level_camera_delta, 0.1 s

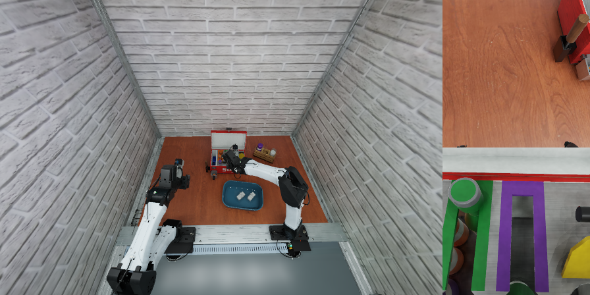R 85 786 523, 2 72 69, 100 -1 -2, 23. L -207 705 367, 8 71 70, 99 0 -12, 60. Camera 906, 0 77 63, 100 0 0

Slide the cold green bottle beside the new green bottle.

R501496501502501500477 L500500500500500500501
